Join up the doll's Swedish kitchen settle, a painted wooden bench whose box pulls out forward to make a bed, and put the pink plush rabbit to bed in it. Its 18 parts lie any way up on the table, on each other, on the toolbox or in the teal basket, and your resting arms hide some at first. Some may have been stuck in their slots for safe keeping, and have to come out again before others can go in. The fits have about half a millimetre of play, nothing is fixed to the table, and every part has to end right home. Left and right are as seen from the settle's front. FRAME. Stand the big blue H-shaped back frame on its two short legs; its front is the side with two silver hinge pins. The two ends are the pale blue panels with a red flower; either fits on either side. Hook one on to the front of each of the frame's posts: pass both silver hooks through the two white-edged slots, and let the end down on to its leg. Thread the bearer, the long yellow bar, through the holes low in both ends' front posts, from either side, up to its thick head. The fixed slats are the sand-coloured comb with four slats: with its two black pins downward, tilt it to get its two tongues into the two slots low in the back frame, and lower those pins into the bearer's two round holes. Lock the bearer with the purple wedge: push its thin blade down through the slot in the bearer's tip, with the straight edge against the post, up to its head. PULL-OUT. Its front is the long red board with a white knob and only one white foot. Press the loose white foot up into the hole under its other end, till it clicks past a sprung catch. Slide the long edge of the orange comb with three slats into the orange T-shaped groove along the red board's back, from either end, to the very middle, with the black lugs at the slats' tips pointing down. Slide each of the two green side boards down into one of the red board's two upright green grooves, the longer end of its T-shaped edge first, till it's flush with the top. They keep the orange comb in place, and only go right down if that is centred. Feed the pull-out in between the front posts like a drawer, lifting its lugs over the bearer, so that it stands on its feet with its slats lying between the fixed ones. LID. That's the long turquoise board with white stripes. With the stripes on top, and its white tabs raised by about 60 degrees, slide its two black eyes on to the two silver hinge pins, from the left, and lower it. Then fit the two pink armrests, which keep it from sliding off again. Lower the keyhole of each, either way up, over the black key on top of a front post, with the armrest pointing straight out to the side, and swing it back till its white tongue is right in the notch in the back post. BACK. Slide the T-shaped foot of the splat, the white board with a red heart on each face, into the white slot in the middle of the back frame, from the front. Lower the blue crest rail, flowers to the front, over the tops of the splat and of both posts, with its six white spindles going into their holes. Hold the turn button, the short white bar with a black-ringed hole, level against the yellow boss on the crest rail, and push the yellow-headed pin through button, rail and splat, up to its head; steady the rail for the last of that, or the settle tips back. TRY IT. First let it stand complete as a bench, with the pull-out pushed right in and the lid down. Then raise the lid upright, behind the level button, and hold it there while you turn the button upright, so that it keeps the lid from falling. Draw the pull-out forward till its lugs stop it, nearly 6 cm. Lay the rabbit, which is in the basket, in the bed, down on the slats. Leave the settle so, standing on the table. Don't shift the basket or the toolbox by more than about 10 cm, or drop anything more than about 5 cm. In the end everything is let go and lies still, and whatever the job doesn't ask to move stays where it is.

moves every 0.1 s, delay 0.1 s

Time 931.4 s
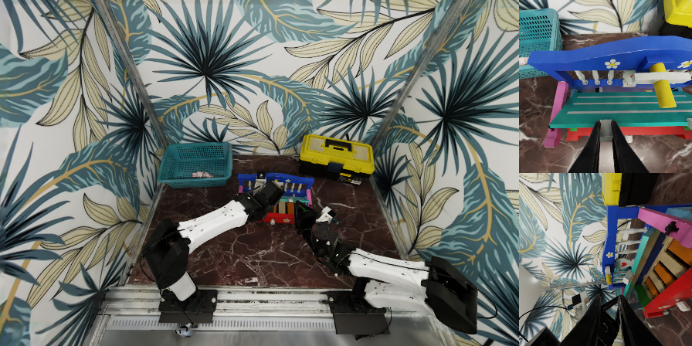C550 R541670355473515595500599484026 L505681371505573568600498494016

L498489515485500500500
L498493510489500500500
L498496506492500500500
L498496506494500500500
L498496507494500500500
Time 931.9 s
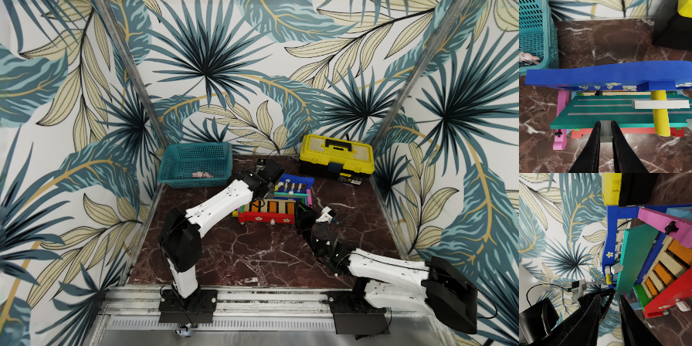C550 R541670355473515595500599484026 L505677376505584554600498494016

L498495508495500500500
L498495507496500500500
L498496505
L498497504
L498497504
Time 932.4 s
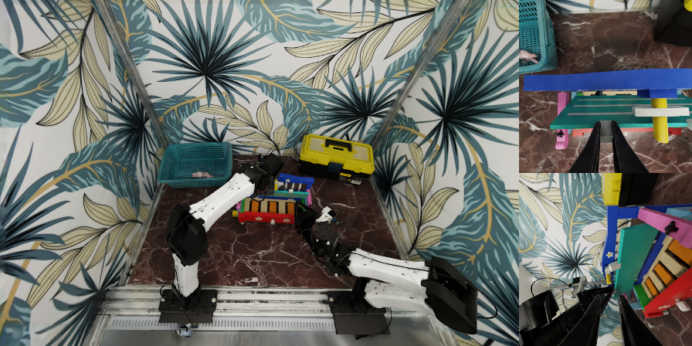C550 R541670355473515595500599484026 L505676378505587549600498494016

L498497503
L499497503
L499497503
L500497503
L500497502
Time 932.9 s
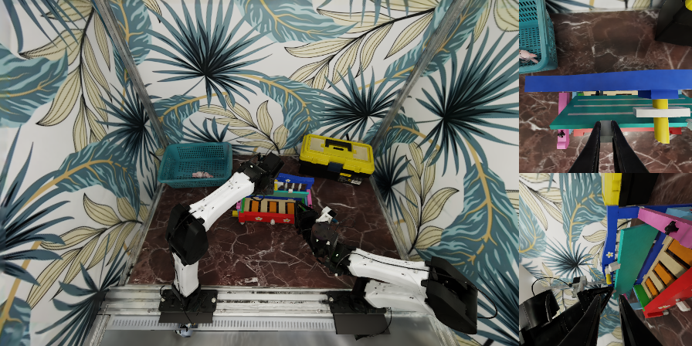C550 R541670355473515595500599484026 L505676378505588548600498494016

L500497502
L500498502
L500497502
L500497502
L500498502
L500498502
L500498502
L500498502
L500498502
L500498502
L500498501
L500498501
L500498501
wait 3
L500500503500500500500
L501501505498500500500
L502499510496500500500
L502499513494500500500
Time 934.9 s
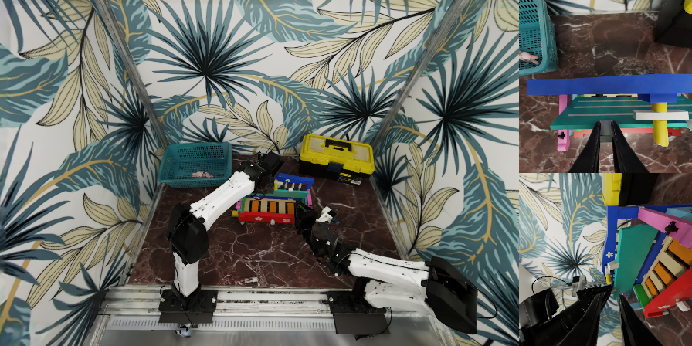C550 R541670355473515595500599484026 L505675380504587549600498494016

L501502507494501500500
L501504503493501500500
L501504502493501499500
L502504503493501499500
L502504500494501499500
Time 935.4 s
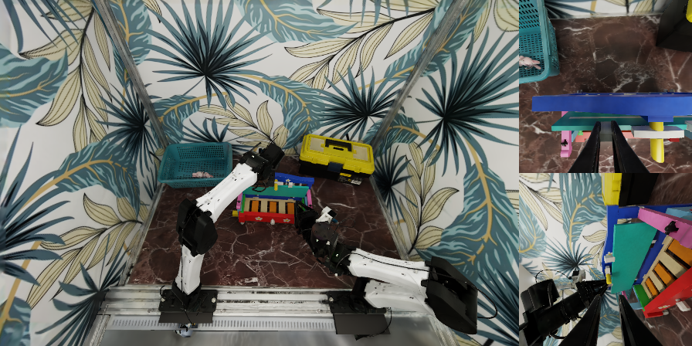C550 R541670355473515595500599484026 L505674385503589546600499495016

L502504500494501499500
L502504500494501499500
L502504500494501499500
L502504500495500498500
L502504498496500498500
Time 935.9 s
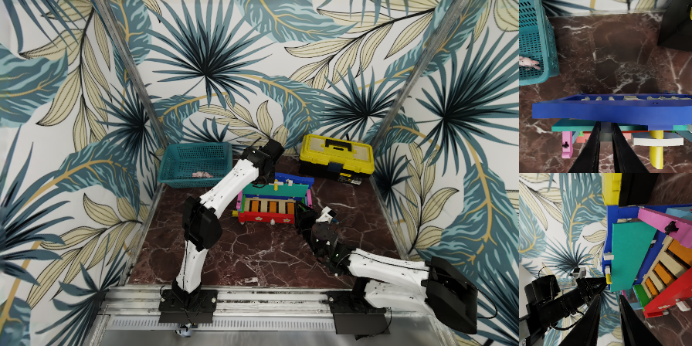C550 R541670355473515595500599484026 L505674388502590543600500494016

L502504497496500498500
L502504497496501498500
L501504497496500498500
L502504497497500498500
L502504496497500498500
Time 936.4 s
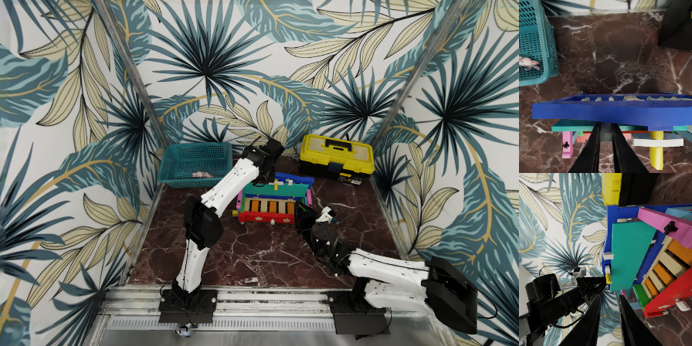C550 R541670355473515595500599484026 L505674388502591542600500494016

L502504496497500498500
L502504496497500498500
L501504496497501499500
L502504496
L501504496
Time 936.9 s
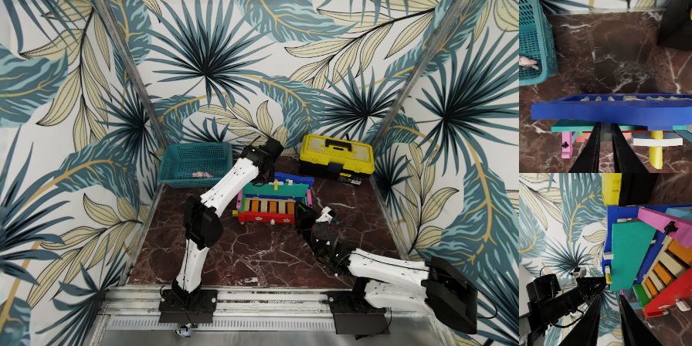C550 R541670355473515595500599484026 L505674388504591541600499494016

L501504497
L501504497
L501504497
L500503497
L500503497
L500503497
L500503497
L500503498
L500503498
L500503498
L500503498
L500503498
L500503498
L500503498
L499502499
L499502499
R495501509 L499502500
R489502518
R484501526 L500502501
R481496530 L500501502
R486491521503499504500 L500501502
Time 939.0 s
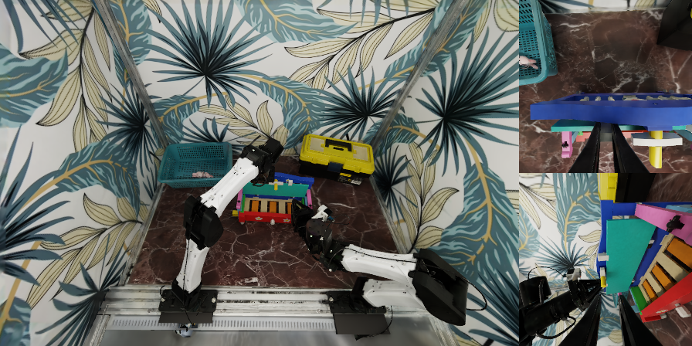C550 R538673359474518595502598482026 L505674388504591541600498494016

R486491519503498504500 L500501502
R487493518503498503500 L500501502
R486494521502499502500
R489494515 L500501502
R491494513 L500501502
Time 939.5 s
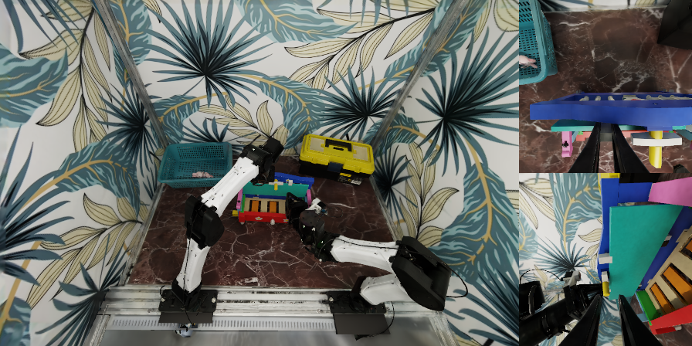C550 R533672366473517595500599483026 L505674388504592540600498494016

R493495512
R493496513
R493497513
R493497512
R492497513
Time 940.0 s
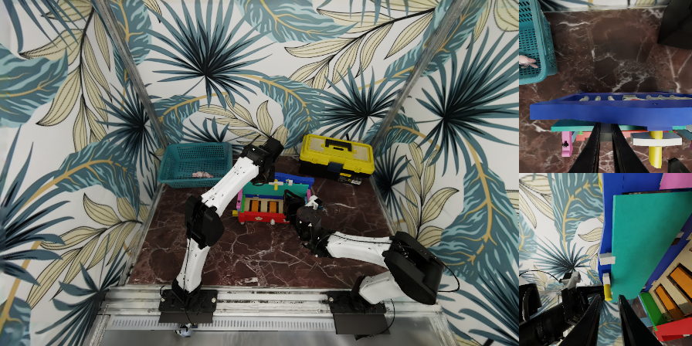C550 R532672369473516595499599483026 L505674388504592540600498494016

R493497511
R495496509
R497496506
R498497506
R498497505
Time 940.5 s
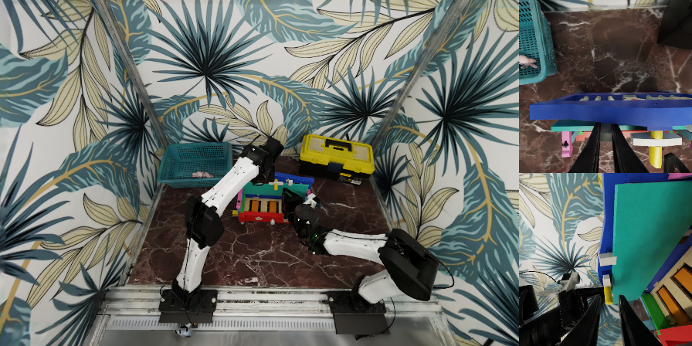C550 R530672371473516595499599483026 L506674388504592540600498494016

R498497505
R498497504
R498498503
R499499501
hold
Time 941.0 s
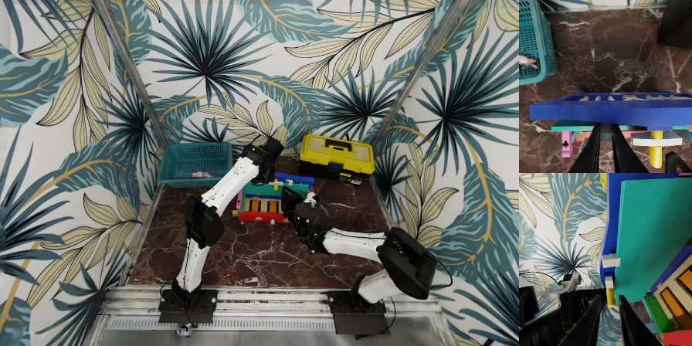C550 R530671372473515595499599484026 L506674388504592540600498494016

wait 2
R500501503
R499501506
R499501507
R498500507499499501500
R498500507
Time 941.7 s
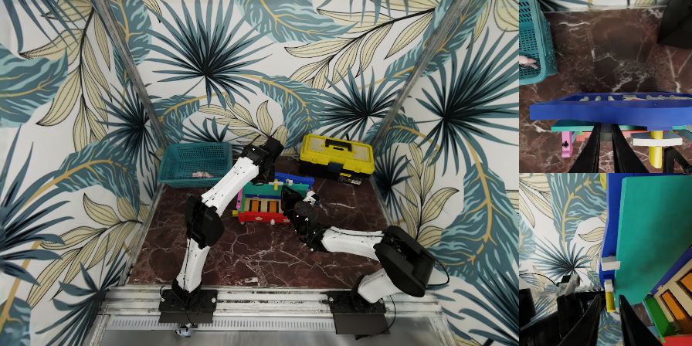C550 R530672374473515595499599484026 L506674388504592540600498494016

R498500506498499501500
R497503506
R497504506497500500500
R498506506497500500500
R498506506497500499500
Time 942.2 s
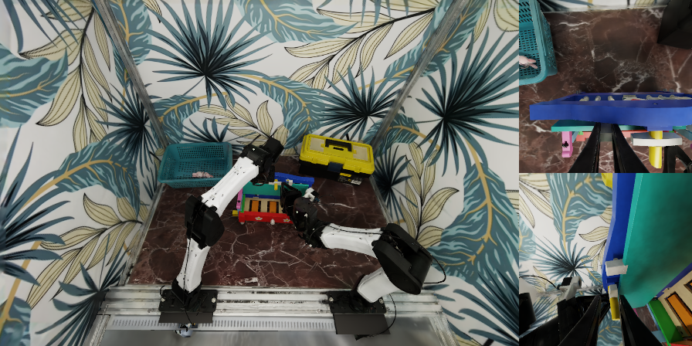C550 R529670377472515595498599484026 L506674388504592540600499494016

R498506506
R497506506
R498506506
R498506505
R499505505
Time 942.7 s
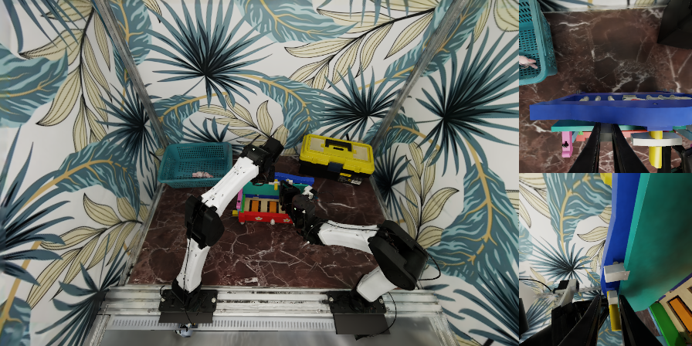C550 R528671380472516595499599483026 L506674388504592540600499494016

R498505504
R498505504
R499505502
R500504501
R500504501
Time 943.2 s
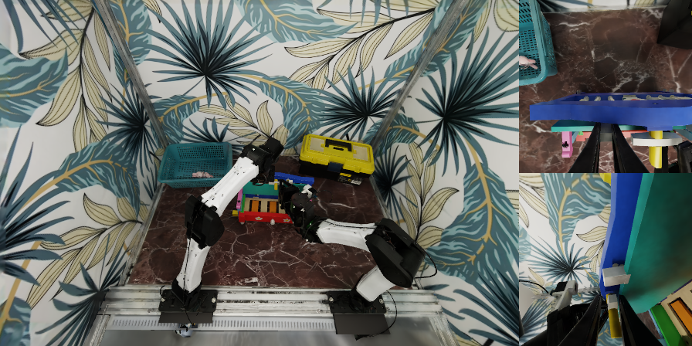C550 R528672381472516595499599483026 L506674388504592540600498494016

R500504501
R500504501
R501504501
R501504500
R501504500
R500500500500500500500
R500500500
hold
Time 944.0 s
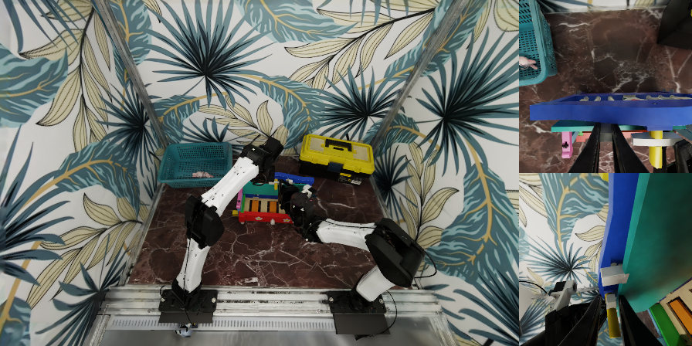C550 R527672381471517594499598482026 L506674388504592540600498494016

hold
L500501500500499500514
L500500500500500500508
R500498500 L500498500
R500498499 L499494500
R500498499 L499494498
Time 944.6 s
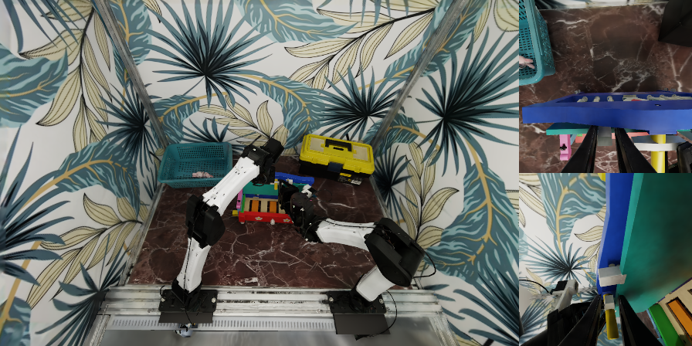C550 R528672381471517594499598482026 L506676388504592539600499493024

R500498499 L501494496
R500498499 L501494495
R500498499 L499494495
R500498499 L498494496
R500498499 L498494496
R500498500 L499494496
R500498500 L498494496
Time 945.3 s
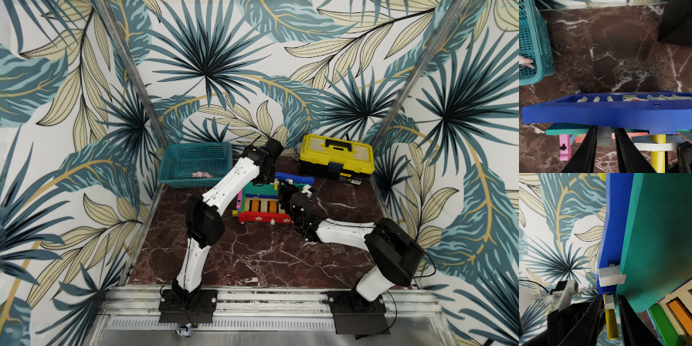C550 R528672381471517594499598482026 L506676388504592539600498493024

L498494496
L499494496
L498494496
R501498500 L498494496
L498495496
L499495497
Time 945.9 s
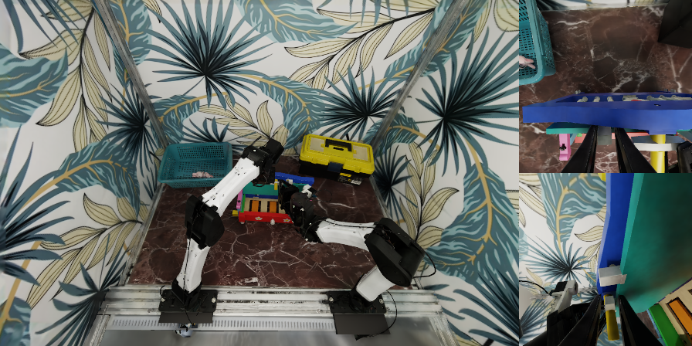C550 R528672381471517594499598482026 L506676388504592540600499494024

L498495498
L498495498
L498495499
L499495499
L500496500
